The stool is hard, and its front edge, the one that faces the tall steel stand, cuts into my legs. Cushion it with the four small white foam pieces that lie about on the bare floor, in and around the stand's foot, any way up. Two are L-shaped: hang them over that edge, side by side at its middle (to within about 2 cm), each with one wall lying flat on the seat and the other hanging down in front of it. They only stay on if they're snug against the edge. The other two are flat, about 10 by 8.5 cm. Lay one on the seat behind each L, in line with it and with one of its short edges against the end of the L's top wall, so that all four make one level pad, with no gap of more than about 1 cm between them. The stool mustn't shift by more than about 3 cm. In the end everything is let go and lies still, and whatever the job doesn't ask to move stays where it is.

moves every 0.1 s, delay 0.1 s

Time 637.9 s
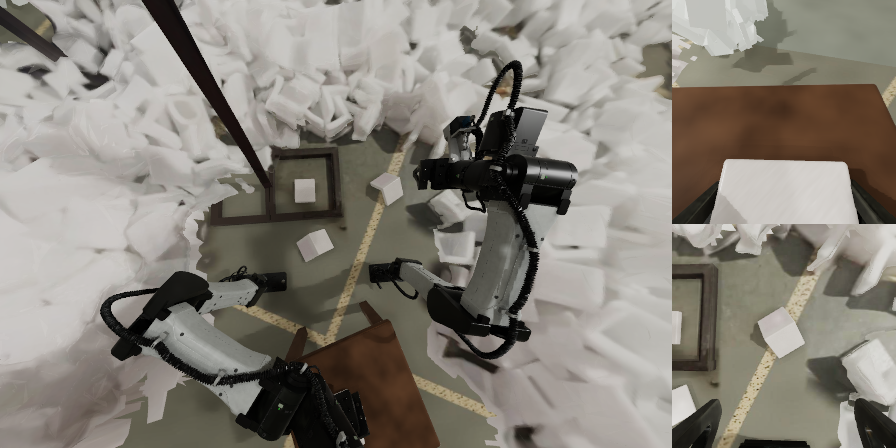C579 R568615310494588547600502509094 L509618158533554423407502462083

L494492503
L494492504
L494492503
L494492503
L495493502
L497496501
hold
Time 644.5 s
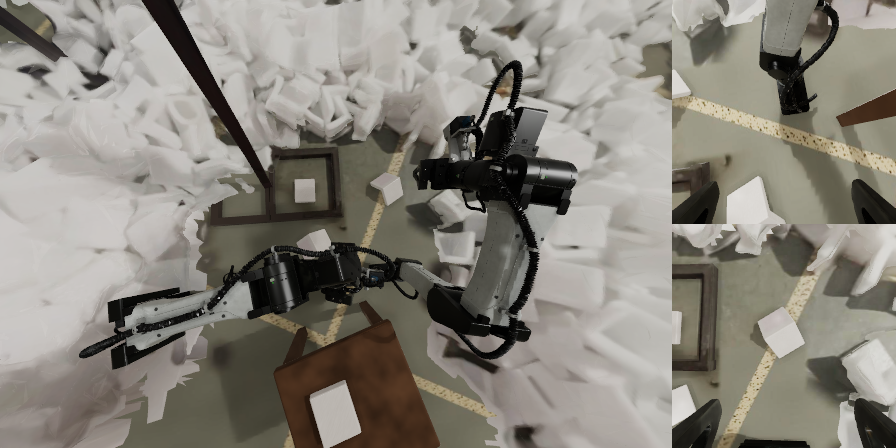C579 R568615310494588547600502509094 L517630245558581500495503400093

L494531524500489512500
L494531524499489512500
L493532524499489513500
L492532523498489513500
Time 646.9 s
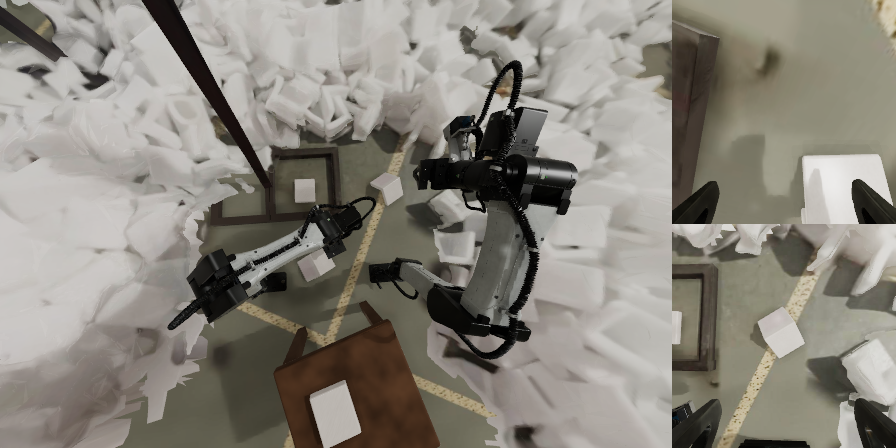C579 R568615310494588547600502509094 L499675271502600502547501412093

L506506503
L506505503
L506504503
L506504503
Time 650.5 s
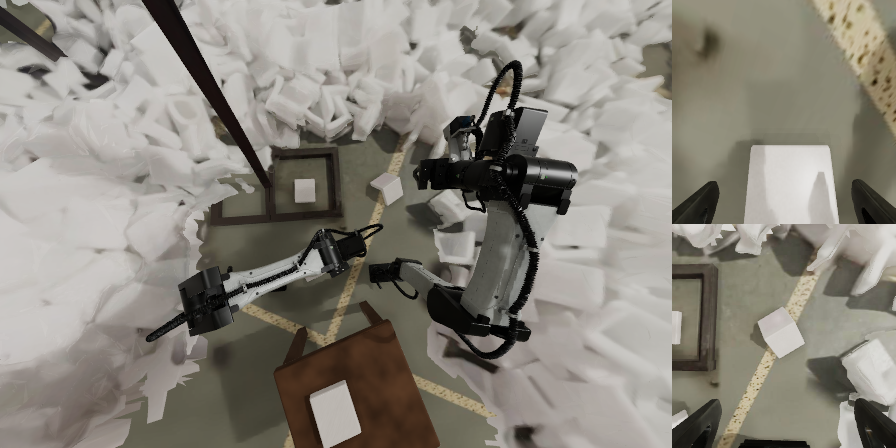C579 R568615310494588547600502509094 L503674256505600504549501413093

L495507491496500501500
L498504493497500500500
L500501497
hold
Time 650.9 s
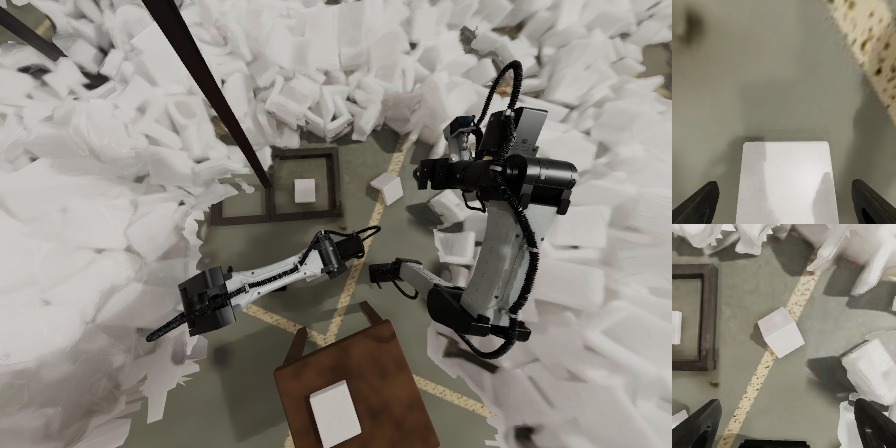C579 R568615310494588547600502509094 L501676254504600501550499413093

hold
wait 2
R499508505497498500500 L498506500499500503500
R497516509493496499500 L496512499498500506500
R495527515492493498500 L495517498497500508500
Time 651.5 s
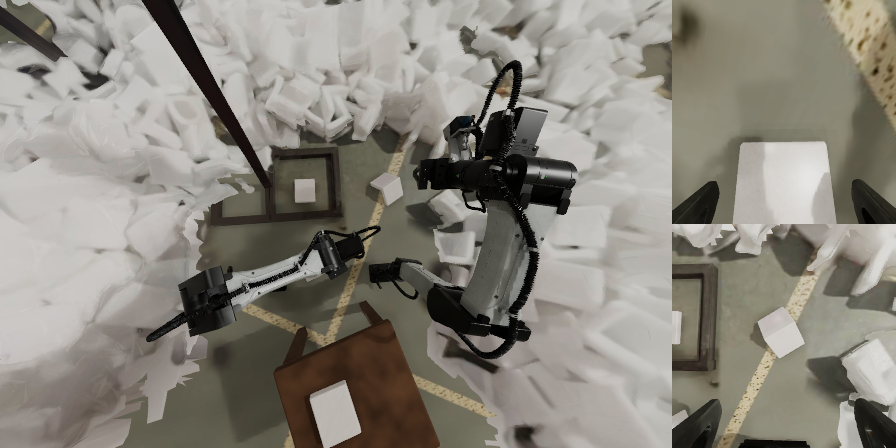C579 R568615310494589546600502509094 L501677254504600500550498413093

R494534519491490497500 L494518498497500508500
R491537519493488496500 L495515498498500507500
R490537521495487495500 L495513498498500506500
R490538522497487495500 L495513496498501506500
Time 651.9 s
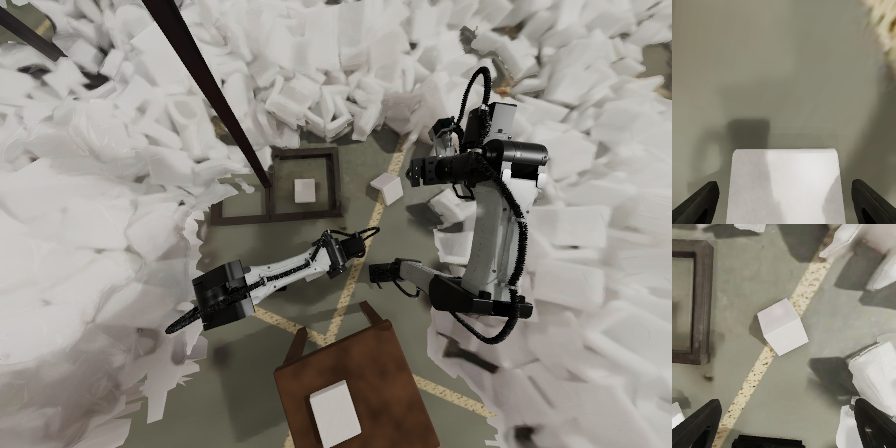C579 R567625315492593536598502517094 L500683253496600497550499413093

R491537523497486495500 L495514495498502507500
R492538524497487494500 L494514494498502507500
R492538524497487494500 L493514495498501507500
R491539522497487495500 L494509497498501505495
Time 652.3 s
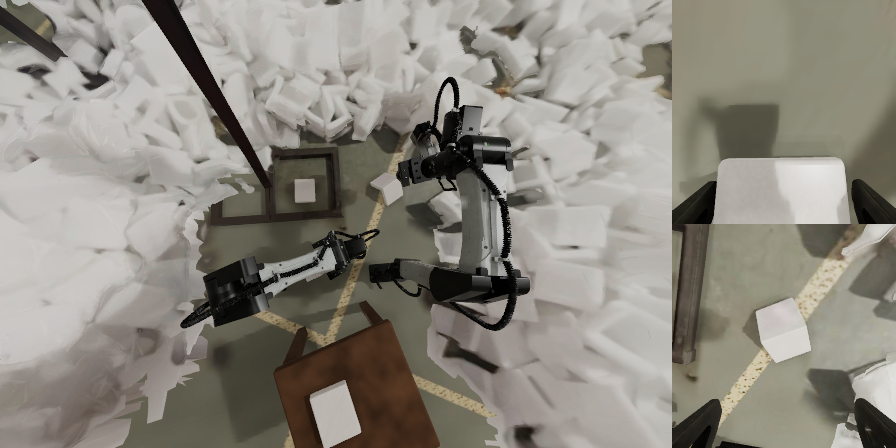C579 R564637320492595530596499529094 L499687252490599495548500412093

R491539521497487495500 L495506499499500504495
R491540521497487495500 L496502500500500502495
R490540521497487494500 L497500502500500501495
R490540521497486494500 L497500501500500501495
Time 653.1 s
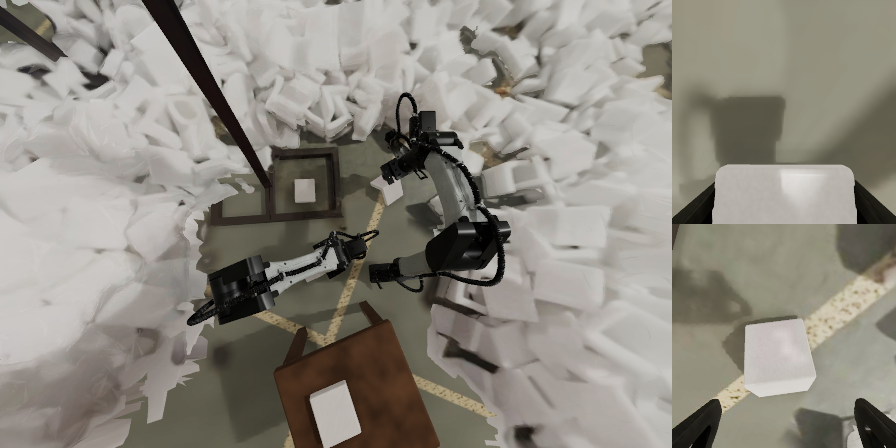C579 R559660332495598521586493551094 L498688252488599494548500412085

R494529506496493496500 L497494501501500499500
R496527502495495497500 L497489501501500497500
R496530500493495497500 L497486502502500496500
R496526498493496498500 L499481502503500494500
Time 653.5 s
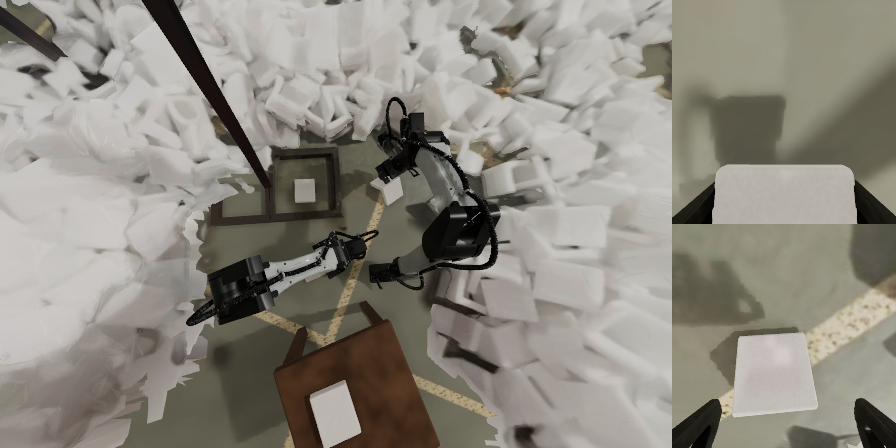C579 R558667335497598519582492556094 L498688251489599494548500412085

R497517496495497499500 L500479501503500493500
R497509496497498499500 L499480501503500493500
R497508496497498499500 L497485501502500496500
R497508496497498499500 L497487501502500496500
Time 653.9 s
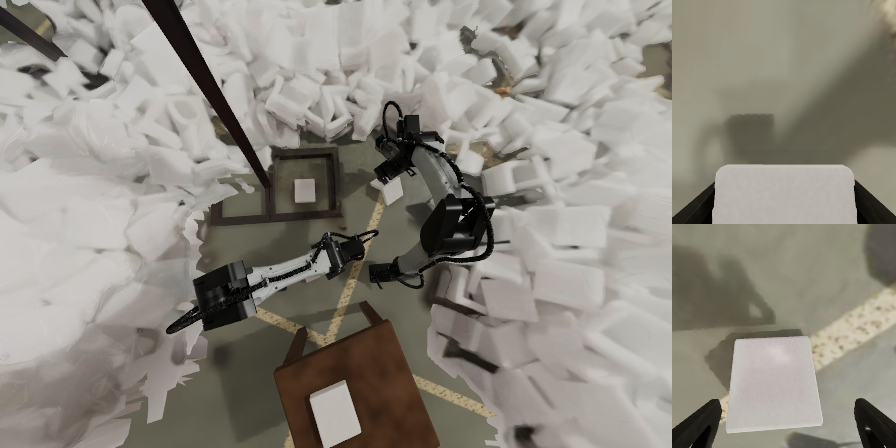C579 R558670336498599516582492557094 L498683252495600497548499412085

R497508496497498500500 L497488500502500496500
R497507496497498500500 L496486500502500496500
R498507496 L498484501502500495500
R499505496 L498486501502500496500
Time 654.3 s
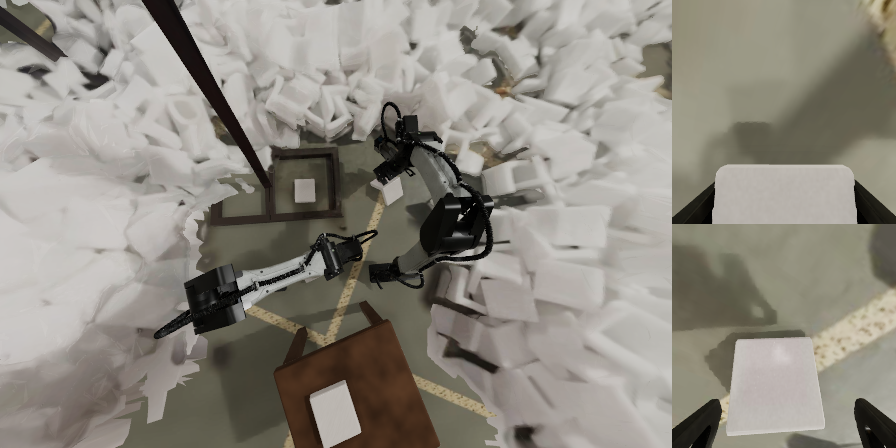C579 R557671336498599515581493558094 L498681252498600498548499412085

R499502497 L497490501501500497500
L496493500
L496494500
L497494500
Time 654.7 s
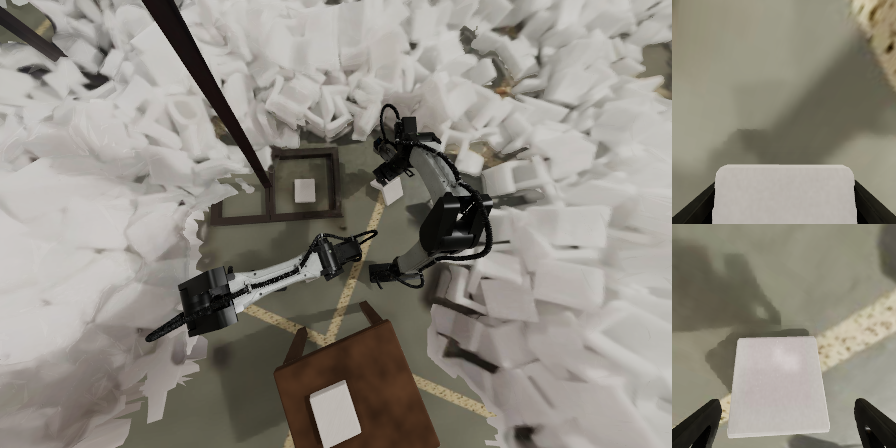C579 R557672335498599514580493559094 L498680252501600499548499412085

L498494500
L498495500
L497497500
L497499499
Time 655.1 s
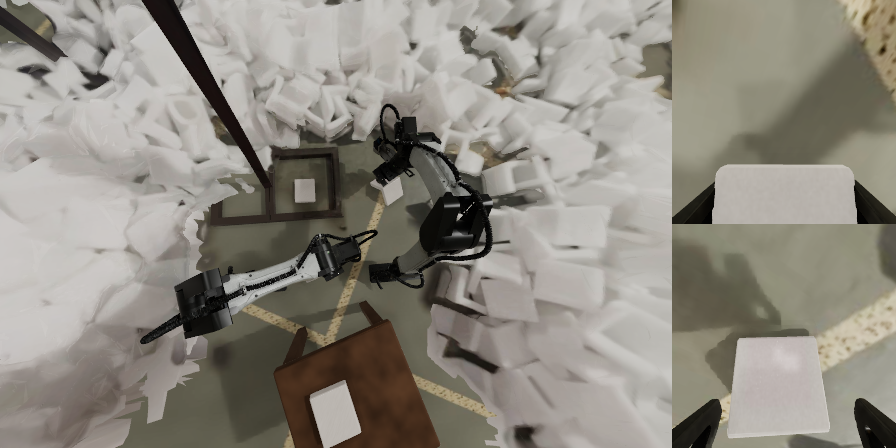C579 R557672335498599514580493559094 L498678252503600499548498412085

L497500500
hold
hold
hold
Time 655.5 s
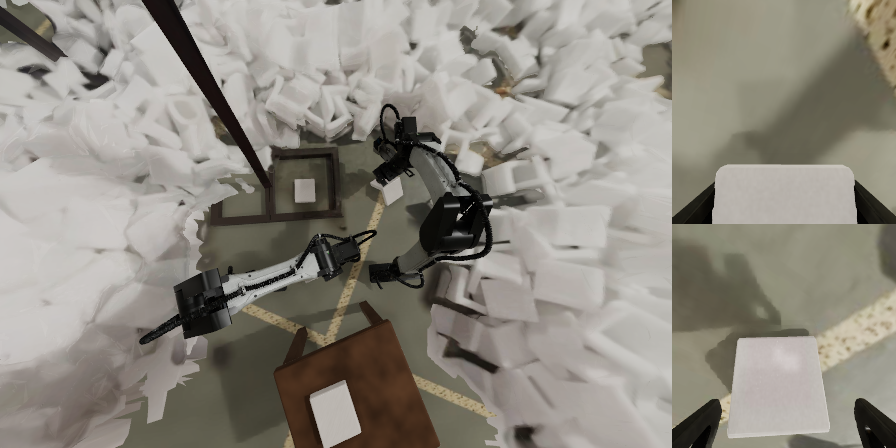C579 R557672335498599514580493559094 L497678251502600499548498413085

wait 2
R499508498498499499500 L499491494497505502500
R498516495495499499500 L498483488494509504500
R498515495495499499500 L504469485494513501500
R499510496497499500500 L514458485495516496500
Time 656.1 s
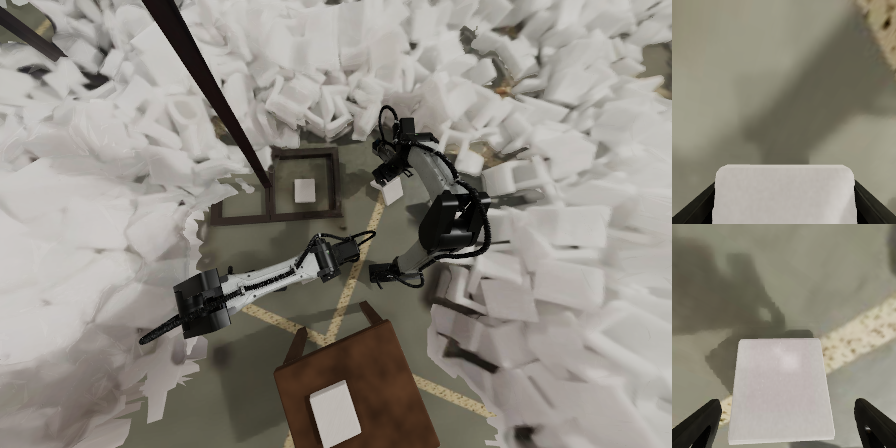C579 R556674334499599511580495560094 L496676250498600496545497411085

R500503497 L517456486495517494500
R501501498 L517455483496518491500
R501501497 L516455482497519490500
R501501497 L514460483498517490500
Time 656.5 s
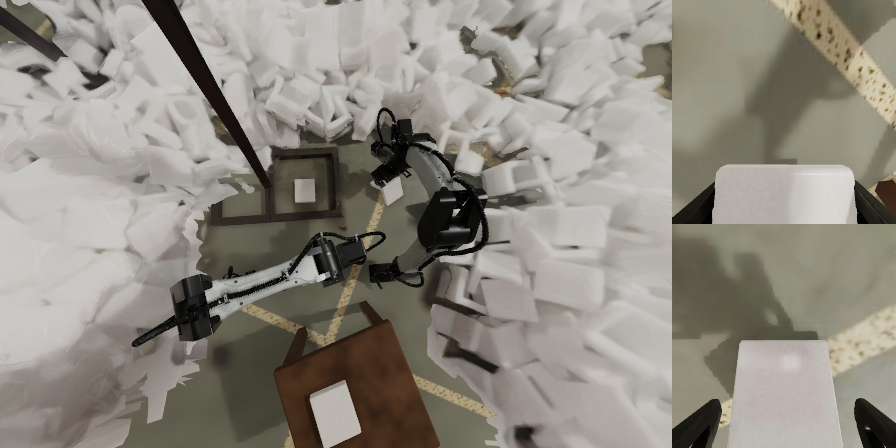C579 R556676334499600509580496560094 L500664247504600492531491405085

R501500498 L516458483499518487500
L517457482499519486500
R501497501 L515465484499516488500
R501504500499501500500 L515462483500518486500
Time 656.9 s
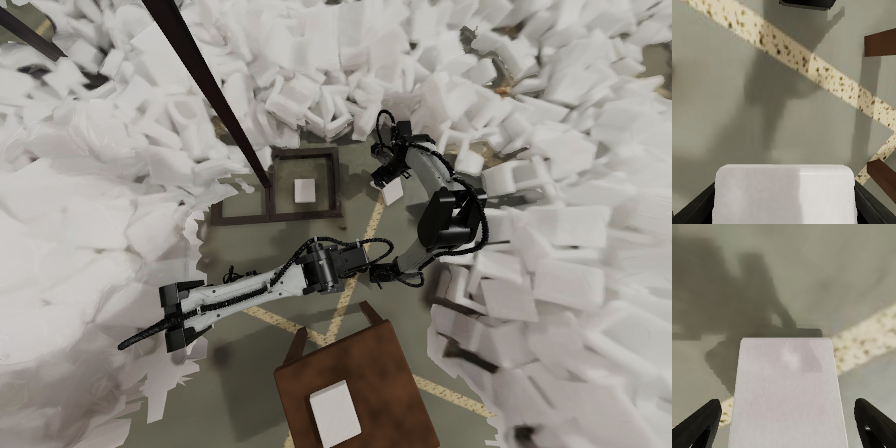C579 R556677333499600508579496561094 L503653242513599489513488402085

R501511498496501499500 L514461481501519485500
R501511498496501499500 L513467484501515487500
R502516497495501499500 L513462483501516485500
R502518498494501500500 L512459482501517484500
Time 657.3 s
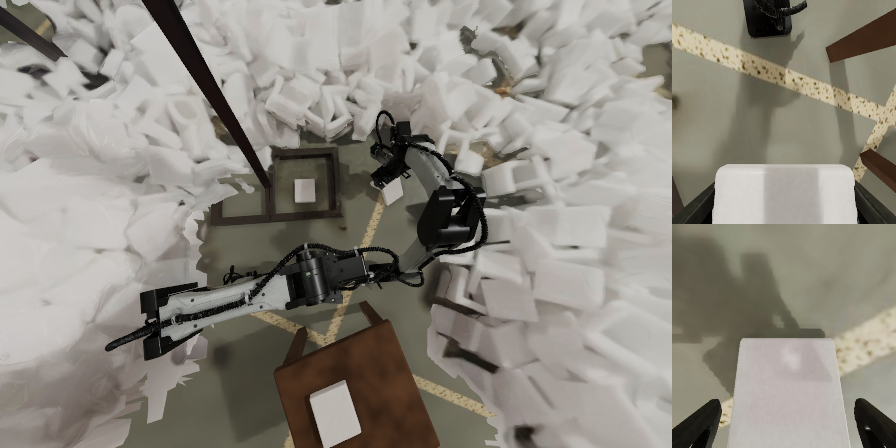C579 R556678333499600506579497561094 L505644238522597487497488401085

R502516498495501500500 L512465484501515486500
R503517498495501500500 L511460482501516484500
R504515499495502499500 L509457480501516483500
R505514499496502499500 L509460481501515484500
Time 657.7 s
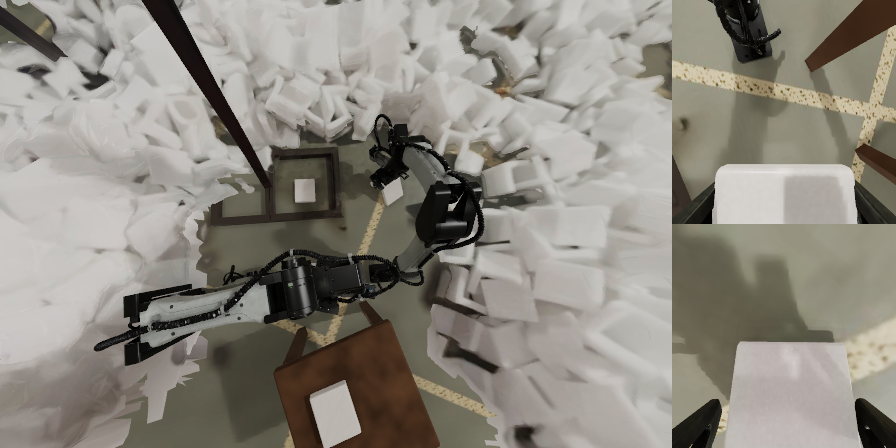C579 R556682332499600502579499561094 L505635234531594485482490402085

R504512499496502500495 L507457478501516483500
R504507500498502500495 L504456475501518482500
R504505501499502500495 L505462477501515484500
R503503501499501500495 L503462473500517484500
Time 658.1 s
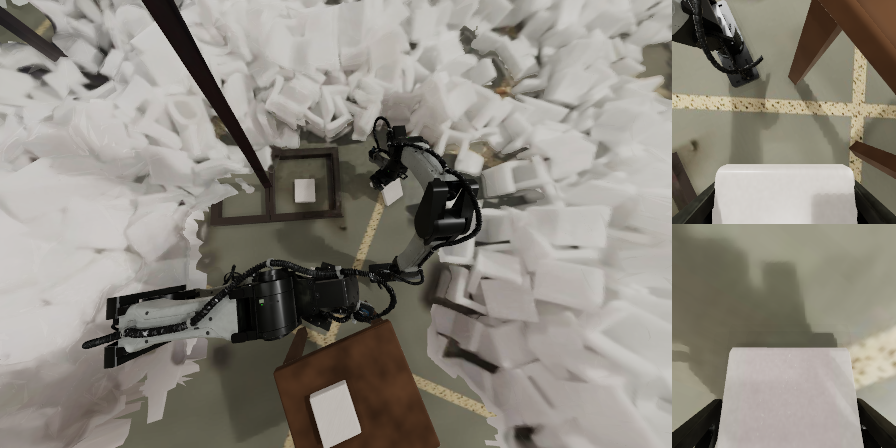C579 R556684332500600500579500561089 L505625228540590481466495406085

R501501501499501500495 L502463469500519484500
R501501501499501500495 L501464463499522483500
R502501501499501500495 L500466458498524482500
R502501501499501500495 L498469456498525483500
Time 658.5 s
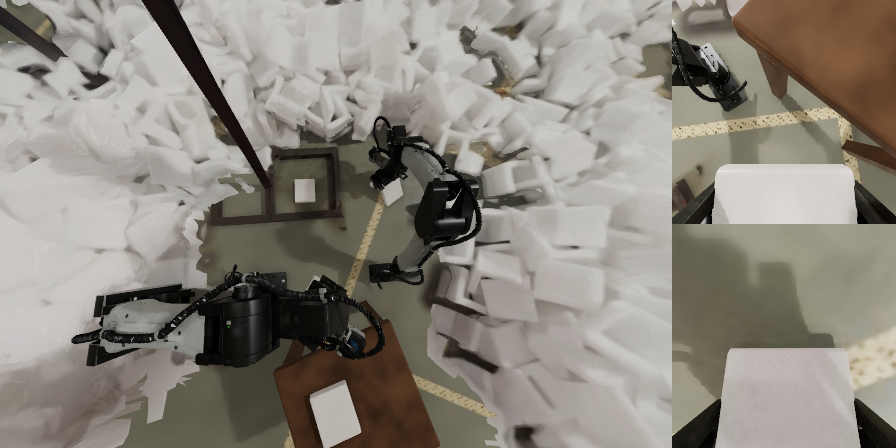C579 R556684332500600501579500561085 L502618220546585473449500414085

R502501501499501500509 L498472454497525483500
R502492501502501500500 L498475453496525483500
R502483501505501500500 L499476453494525483500
R502482501505501500500 L503480464494519485500
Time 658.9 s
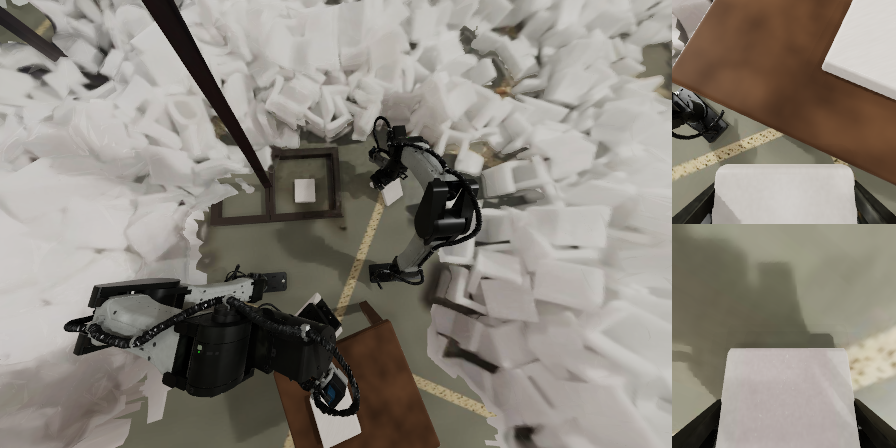C579 R556684332500600501579500561085 L497613207545580460429505429085

R502476501507501501500 L504487467495517488500
R501473501508501501500 L504491470496515490500
R501474500508501501500 L503492469496515491500
R502477500507501500500 L504491473496513491500
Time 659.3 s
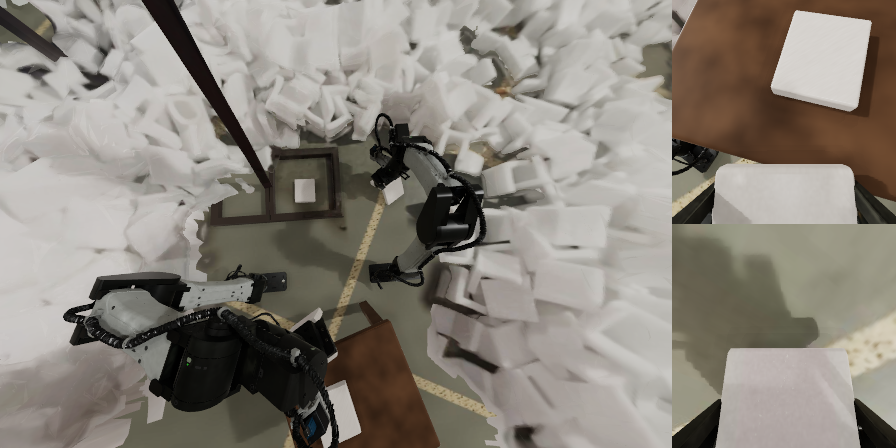C579 R556679332499600505579497561085 L494612198542576451419507442085

R502484500505501500500 L507494478497510493500
R501489500503501500500 L510497483498507495500
R501492499 L512499485498506496500
R501492499 L513501486498505497500
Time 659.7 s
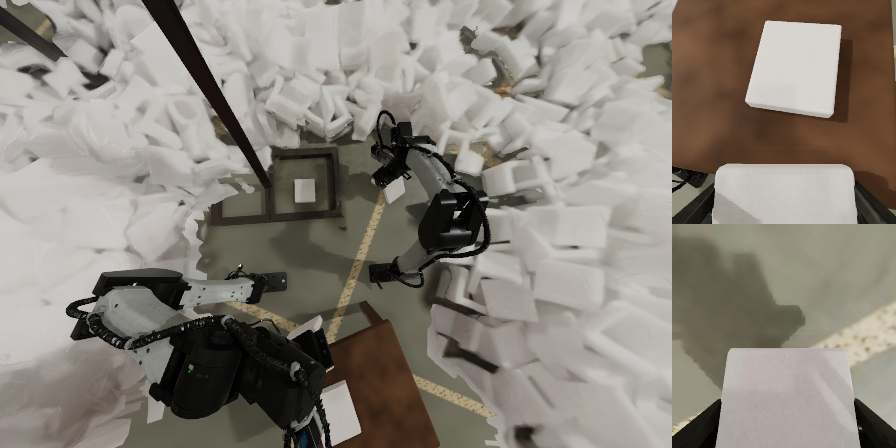C579 R556676332499600509579496561085 L492612194538576447414508449085

R501492500 L514503485499505498500
R501492499 L515504485499505499500
R501493499 L515504486499504499500
R501494500 L514501488498503498500
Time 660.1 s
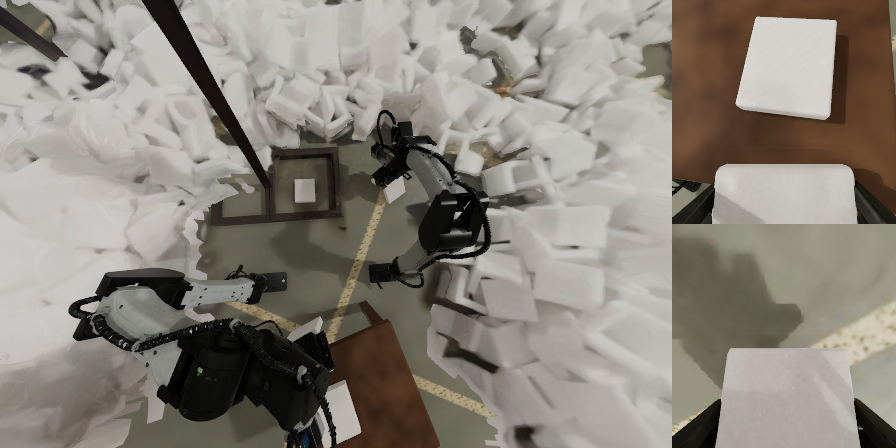C579 R556675332499600510579495561085 L493614193535577447413507452085

R501497500 L513499489498503497500
L513498489498502496500
L513497489498502496500
L513497490498502496500
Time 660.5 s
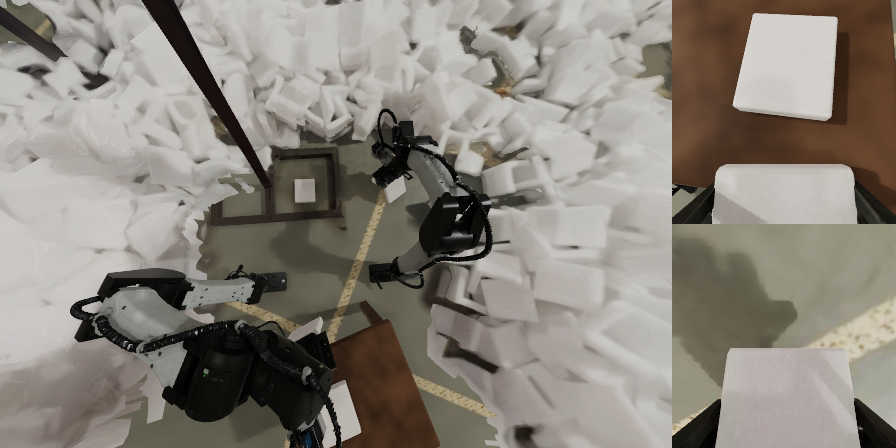C579 R556674332499599511579494561086 L493615192534578447412506452085

L513497491497502496500
L512497492498501497500
L509497493498501497500
L505497495
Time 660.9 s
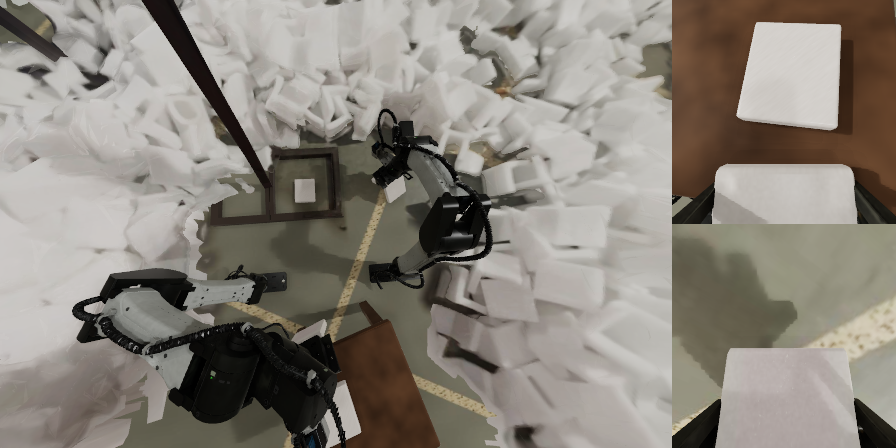C579 R556674332499599511579494561086 L495615191535577446412507453085

L502497498
hold
hold
hold
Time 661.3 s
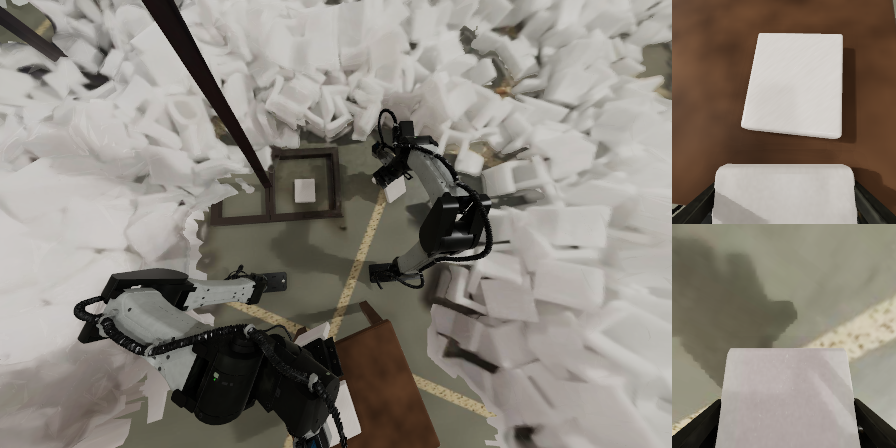C579 R556674332499599511580495560086 L496614190536576445412509454085

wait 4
R495500494498504501500 L500504497500501503500
R490500487496508502500 L502507494501503505500
R482499477494514502500 L504511491501504507500
R476498468492519503500 L505512489502505508500
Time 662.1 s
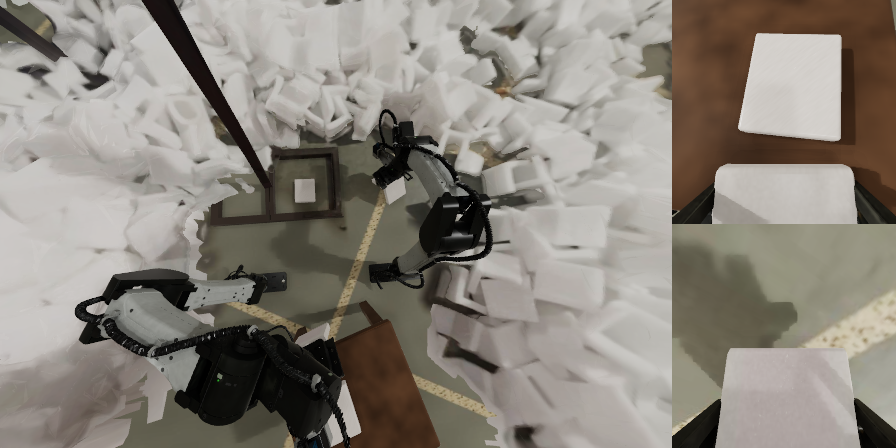C579 R556674331499600509583496555086 L497616189533576445411506455085

R470497460491522503500 L503508489502505506500
R470496457491524503500 L502503489501505503500
R471495457491525503500 L501500490501505502500
R472494457491526503500 L502501489502505503500
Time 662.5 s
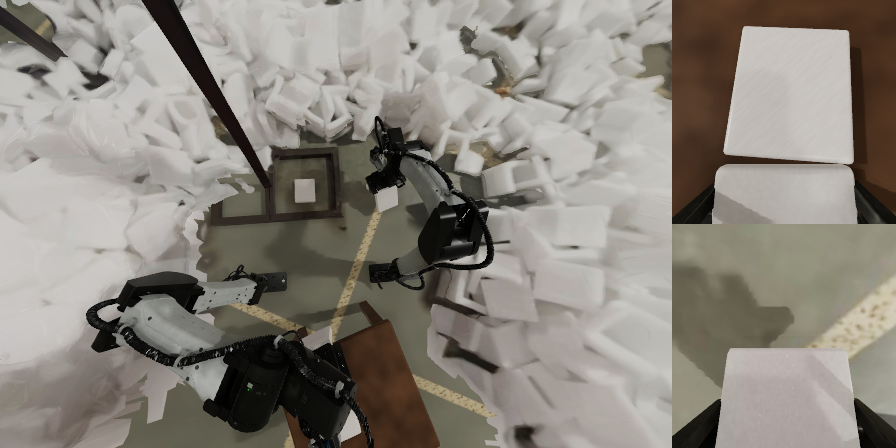C579 R549673321499600503592500538086 L498619185526579444409501458085

R471494457491526503500 L502501492502504502500
R471494456492527503500 L500501496502503502500
R469493457494528502500 L500501497
R469493457495529502500 L500501497
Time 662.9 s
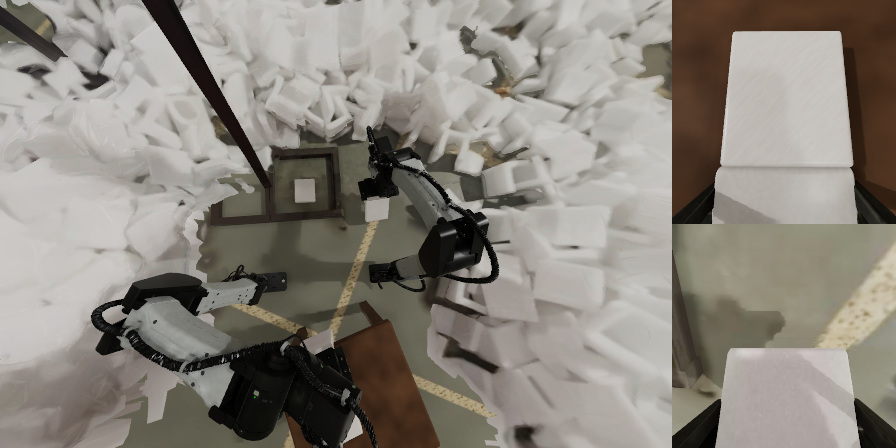C579 R541670310499600498599501515086 L499620184524579444408500460085

R468493459497529503500 L500501497
R469495459498530503500 L500501497
R470497459498528504500 L500501498501501501514
R470499459497527504500 L500501498500501500509
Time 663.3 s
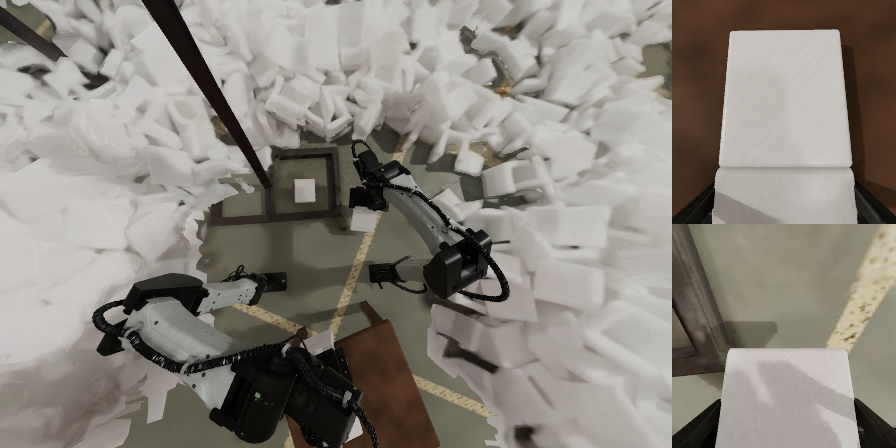C579 R532667299497600500599503489086 L499620183523580445408500462087

R470502461498526505500 L501501499500500500505
R470504463498525506500 L501501501
R468507466500526507500 L501501502
R464509470502527509500 L501501502
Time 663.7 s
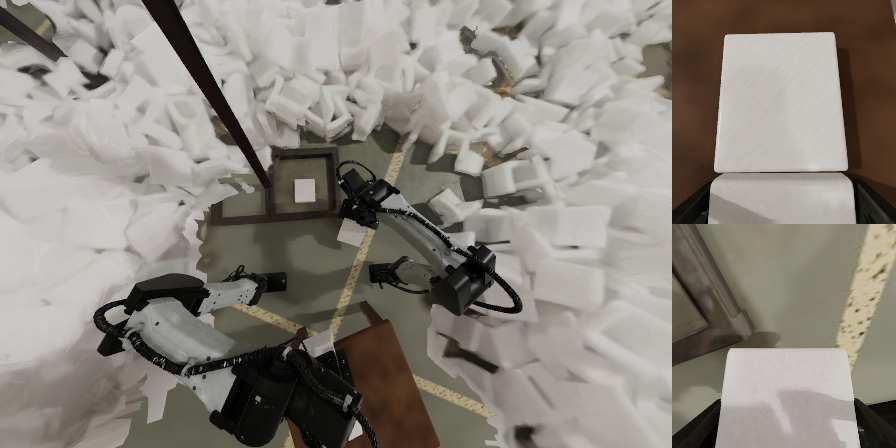C579 R524667287495600500594505468086 L499620183522580444407500463093

R462513475504528510500 L501492502499499497500
R461516480505528511500 L501483502498499494500
R467525485503527507500 L500478502497499492500
R473533488500524502500 L500472502496499491500
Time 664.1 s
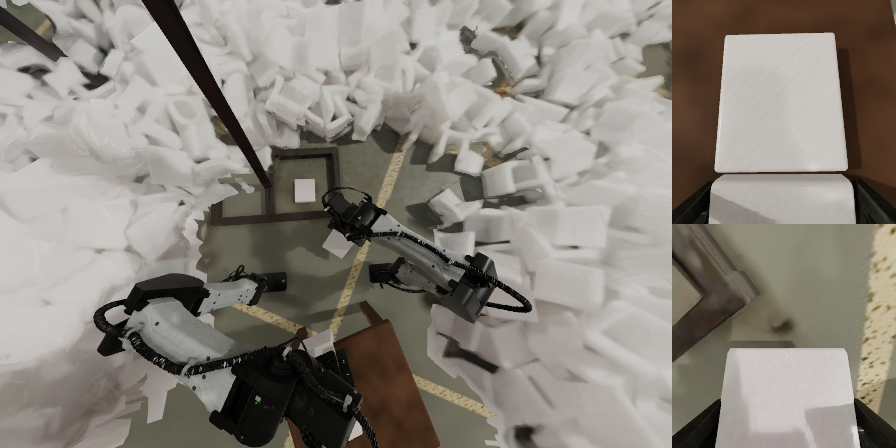C579 R514671276489599504584511447086 L499619183523580444407501463093

R482528495500518500500 L499476503497499492500
R487524501500511498500 L496473508496497490500
R489516505500506498500 L493471513496496489500
R491516505500503497500 L493473512496496490500
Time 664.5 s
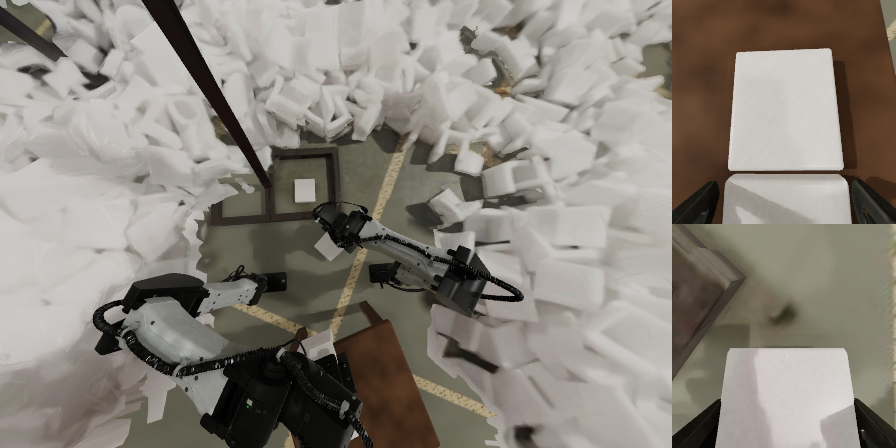C579 R510677274490599504574510433086 L499615183526578443407504463093

R491516504499501496500 L495478510497497492500
R490514504500500497500 L498485506498498495500
R490514504500499497500 L499488505498498496500
R491510504 L499488505498498496500
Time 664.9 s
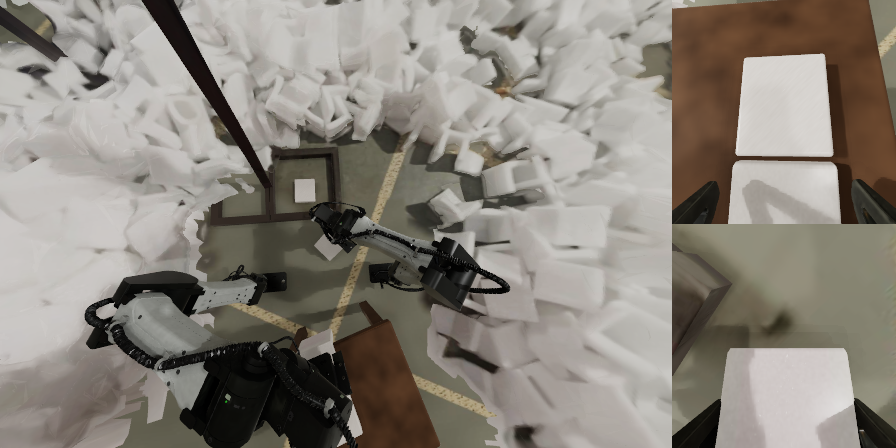C579 R510682274496600501572504431086 L498612184530576442408507461093

R492507503 L499488504498498496500
R495503500500498500514 L498488503498499496500
R497503498499499500509 L497490502499499496500
R497503498499499500505 L498493501
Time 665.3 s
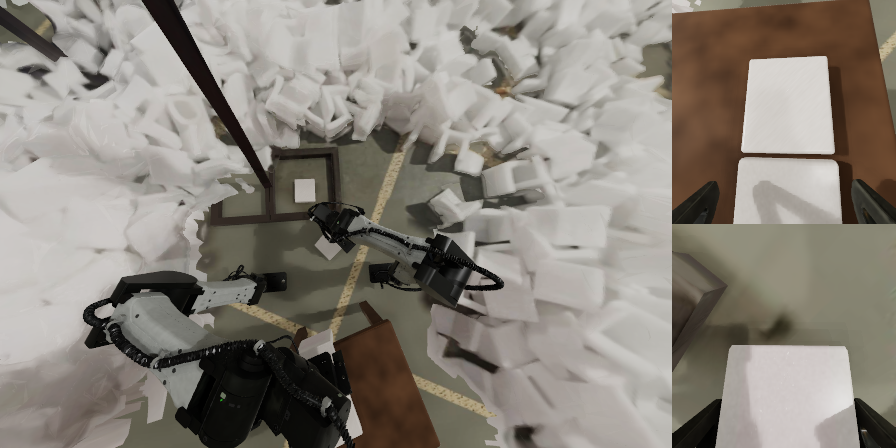C579 R509683274497600500572502431091 L498611185532575442409509460093

R497503498 L500498501
R497503498
R497503498 L502502500
R498499497500499502500 L501502500
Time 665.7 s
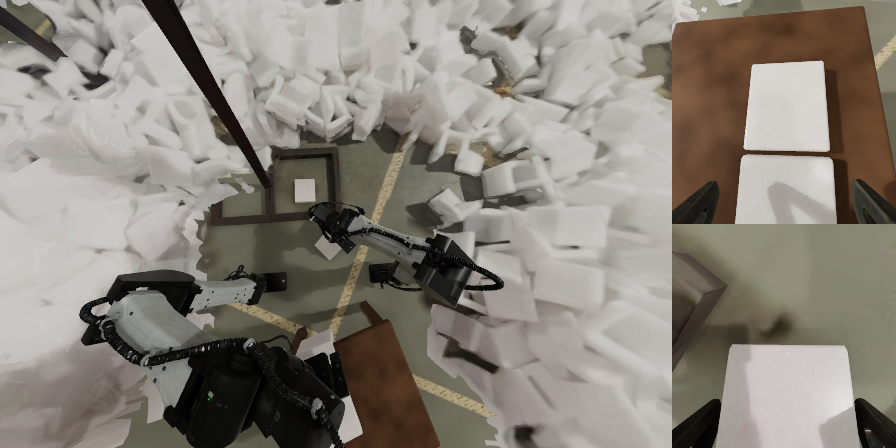C579 R509683274497600500572502431093 L497609185534573441409510460093

R499494496501499503500 L501502500
R499490495502498505500 L502502500
R498486494504497507500 L501502500
R499483494504498508500 L501502500
R499485495504498508500 L502502500
R500490496502499505500 L502502500
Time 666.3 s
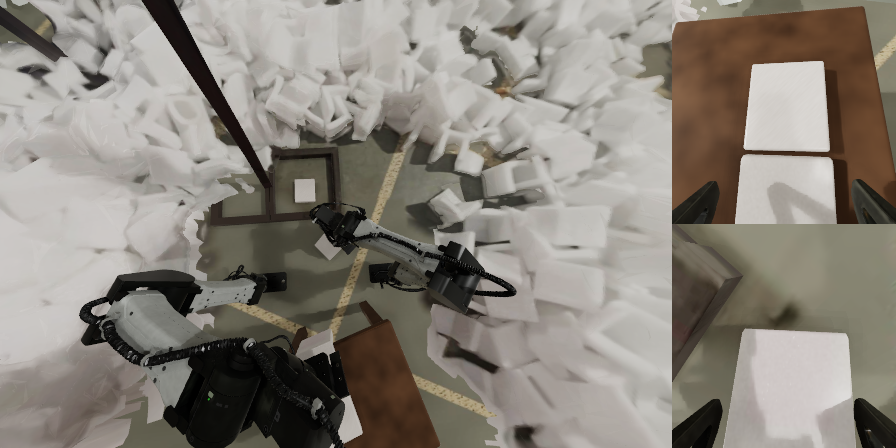C579 R508679274491599504573509432093 L497609185534573441409510460093

R500493497502499504500 L502502501
R500494497502499504500 L502502501
R499492498502499505500 L501502501
R499490499502499505500 L501502500
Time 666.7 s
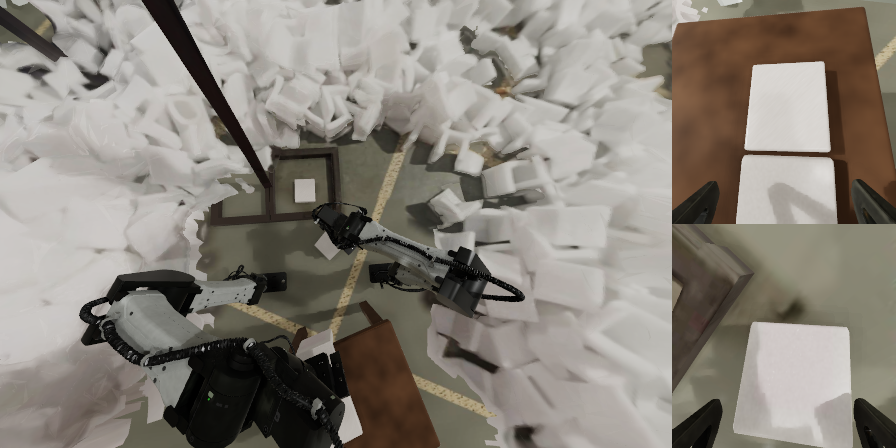C579 R508676274487599506572514432093 L497609185534573441409510459093

R498491499502499505500 L501502500
R498491500502499505500 L501502500
R498492500502499504500
R499495499502500503500
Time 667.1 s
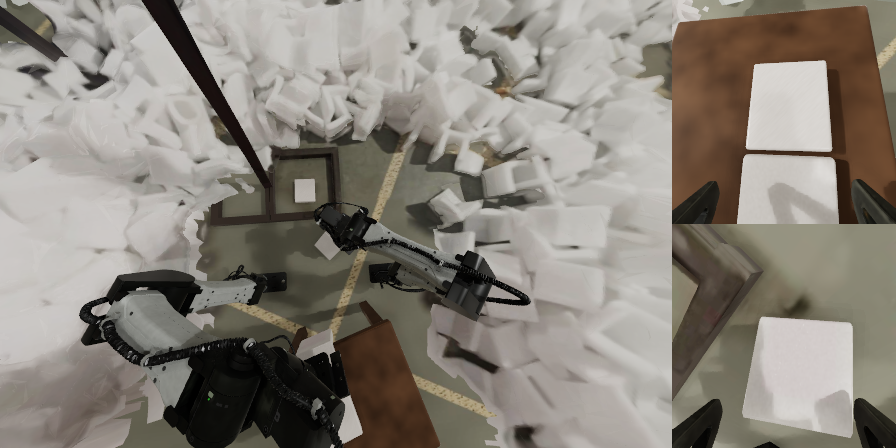C579 R507673274484598508572517433093 L498609186535573442409511459093

R499496499
R499497499
R499497499
R499497499
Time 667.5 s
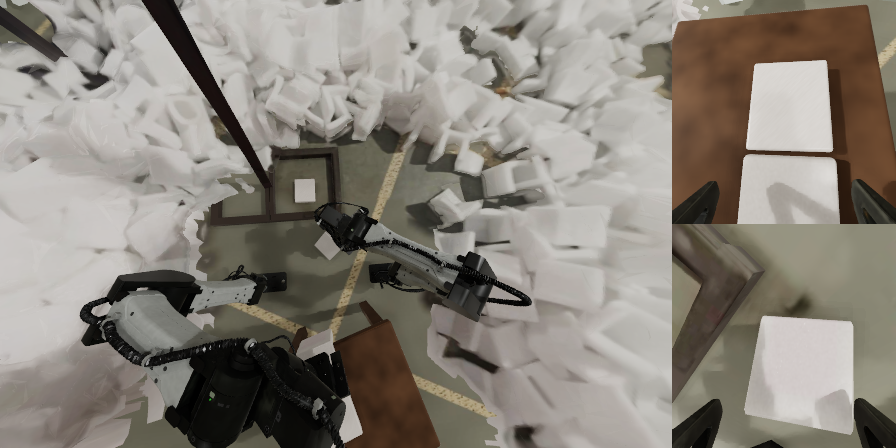C579 R507673274483598509571518432093 L498609185535574442409510459093

R499498499
hold
R501502499
R501502499
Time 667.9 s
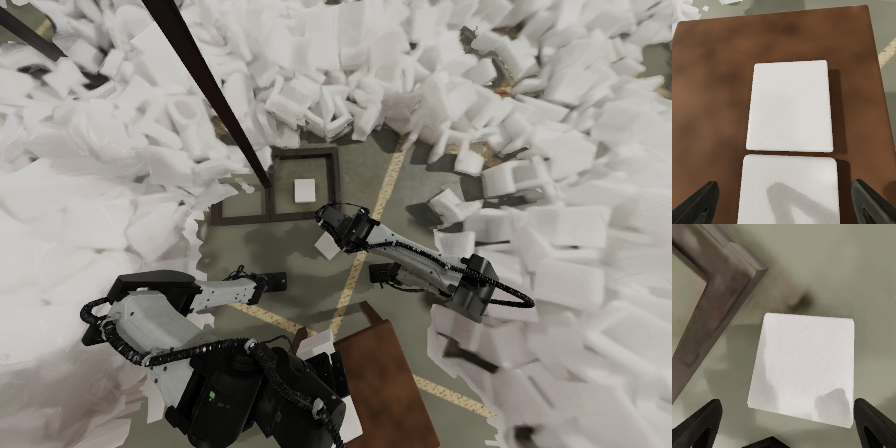C579 R507672274482598509571520433093 L498609185535574442409510459093

hold
hold
hold
R509492504502499500500 L503499507499496501500
R519484509505499500500 L506498513499492502500
